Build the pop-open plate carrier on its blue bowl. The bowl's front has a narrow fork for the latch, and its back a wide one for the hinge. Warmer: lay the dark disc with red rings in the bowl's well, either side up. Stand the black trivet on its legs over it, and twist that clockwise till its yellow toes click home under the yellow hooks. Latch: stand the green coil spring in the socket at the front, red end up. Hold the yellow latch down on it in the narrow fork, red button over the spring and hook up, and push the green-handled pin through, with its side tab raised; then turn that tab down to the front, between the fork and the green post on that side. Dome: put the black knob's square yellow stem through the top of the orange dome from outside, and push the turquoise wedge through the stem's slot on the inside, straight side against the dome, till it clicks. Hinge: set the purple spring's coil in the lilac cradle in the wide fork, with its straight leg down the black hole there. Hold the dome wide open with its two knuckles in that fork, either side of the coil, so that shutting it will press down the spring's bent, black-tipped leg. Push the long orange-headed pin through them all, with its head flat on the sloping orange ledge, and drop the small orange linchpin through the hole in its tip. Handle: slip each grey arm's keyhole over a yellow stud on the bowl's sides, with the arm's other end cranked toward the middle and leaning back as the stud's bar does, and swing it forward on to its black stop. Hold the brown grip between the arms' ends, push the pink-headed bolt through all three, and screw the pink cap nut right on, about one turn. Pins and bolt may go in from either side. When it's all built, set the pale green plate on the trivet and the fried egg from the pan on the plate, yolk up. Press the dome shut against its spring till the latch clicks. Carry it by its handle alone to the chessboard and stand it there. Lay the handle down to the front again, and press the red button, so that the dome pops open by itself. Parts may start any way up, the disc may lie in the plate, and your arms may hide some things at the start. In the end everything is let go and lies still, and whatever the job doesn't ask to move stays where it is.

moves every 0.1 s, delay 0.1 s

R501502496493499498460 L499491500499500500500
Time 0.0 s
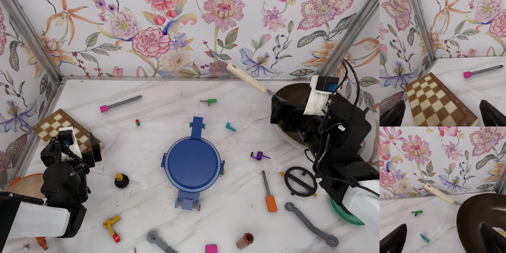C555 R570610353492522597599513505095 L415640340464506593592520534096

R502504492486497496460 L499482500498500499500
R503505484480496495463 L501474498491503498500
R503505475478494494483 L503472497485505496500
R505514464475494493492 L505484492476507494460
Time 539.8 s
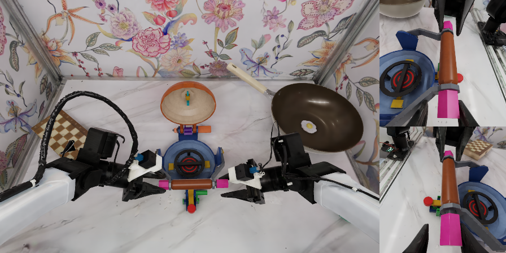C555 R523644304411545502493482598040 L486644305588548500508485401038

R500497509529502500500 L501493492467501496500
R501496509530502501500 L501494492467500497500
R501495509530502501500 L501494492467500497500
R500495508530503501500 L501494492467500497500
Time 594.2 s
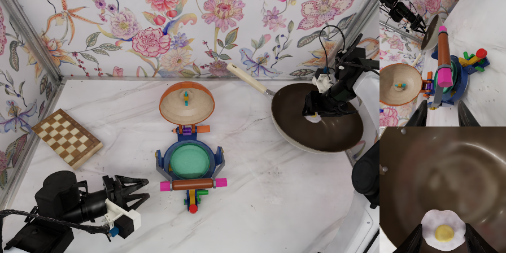C555 R602643367501596529600500497054 L477639299586527543503582443039

R465497485500493500500
R464498484500494500500
R464496485501494500500
R463495485502494500500
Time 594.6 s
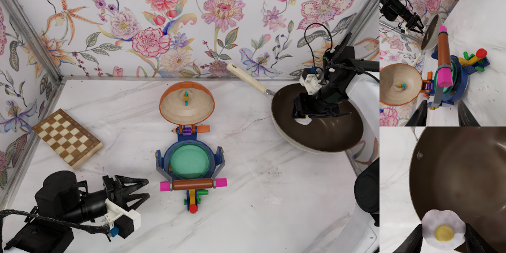C555 R589638361498595530600500506054 L477639299586527543503582443039

R463496486501495500500
R464498486501496500500
R463500486500496500500
R464502484499496500500
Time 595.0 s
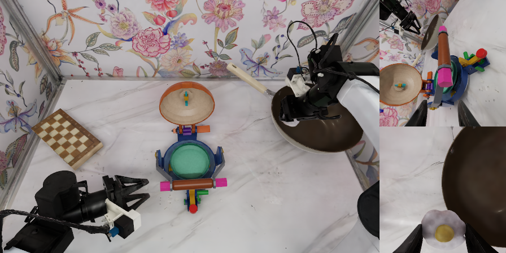C555 R576634355495594532599500515054 L477639299586527543503582443039

R465502485499497499500
R464503485499497499500
R464504484498497499500
R465505483497497499500
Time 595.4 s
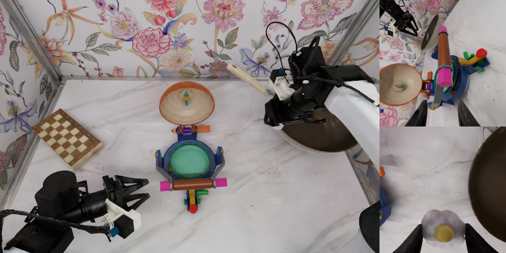C555 R562630350491594534597501523054 L477639299586527543503582443039

R465506483497497498500
R465507483497498498500
R465508483497498498500
R465509484497498498500
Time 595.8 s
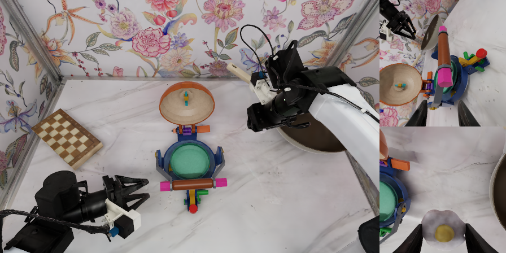C555 R547628344487594533595502532054 L477639299586527543503582443039

R465509485497498497500
R465509486497498497500
R464509488497498497500
R463510491498498497500
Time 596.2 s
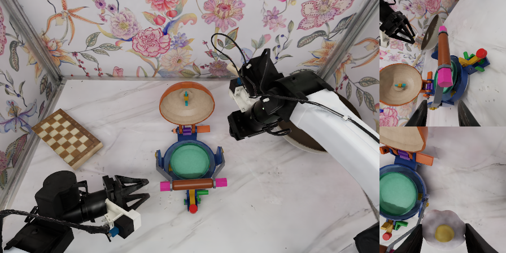C555 R536628339485594531592502538054 L477639299586527543503582443039

R463513493497498497500
R462521494496497496500
R462525495496497495500
R462526496496498495500
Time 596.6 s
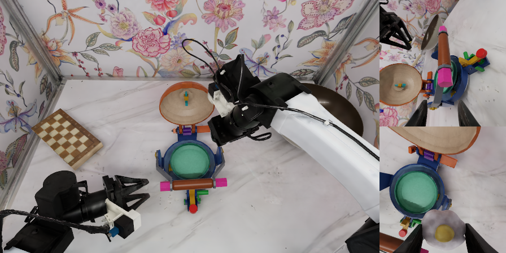C555 R521628334483594529589502546054 L477639299586527543503582443039

R463531497496498495500
R465536499497497496500
R467539500497497496500
R472546503498497496500
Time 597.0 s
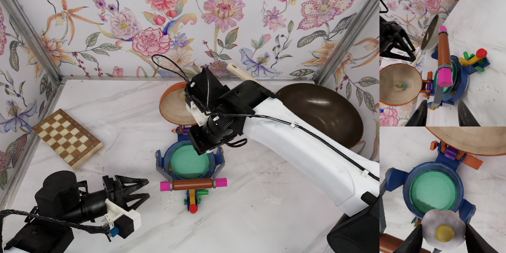C555 R509634330483595525586502551054 L477639299586527543503582443039

R478551505498497496500
R483552506498497496500
R490543506498498496500
R492540506498499497500
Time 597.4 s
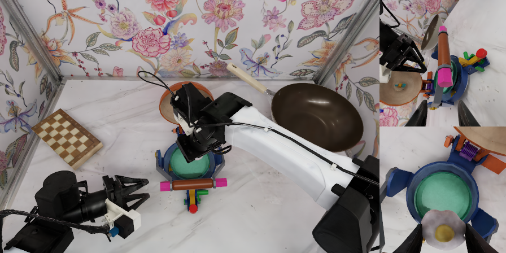C555 R504642330483596523584502554054 L477639299586527543503582443039

R494538505498499497500
R496539503498499496500
R497540502497499496500
R497537502497499496500
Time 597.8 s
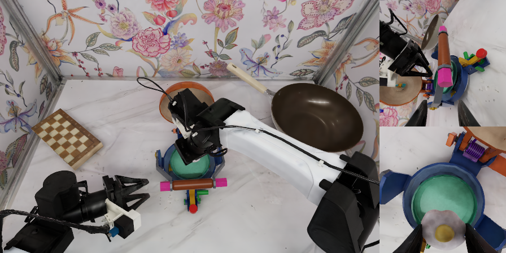C555 R503647331483596523584502554054 L477639299586527543503582443039

R498534502497499496500
R499533503496500495500
R501533502495500495500
R502534502495500494500
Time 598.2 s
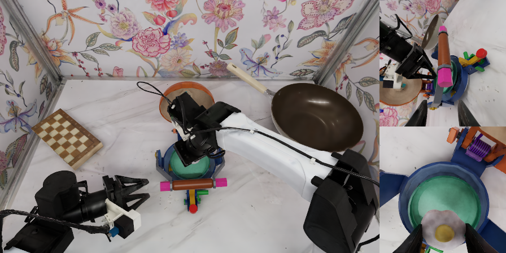C555 R503651331484596521584501555054 L477639299586527543503582443039

R501530502495500495500
R500526501496500496500
R500522501497500496500
R500520501498500497500
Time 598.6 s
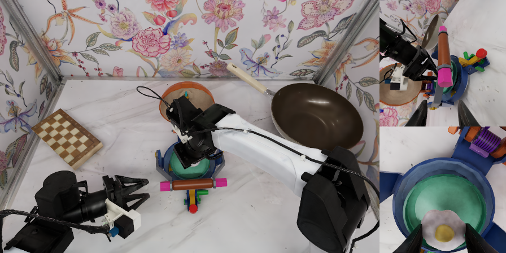C555 R503654331486597519584501555054 L477639299586527543503582443039

R500519501498500497500
R501519502498500497500
R501518501498500497500
R500513501
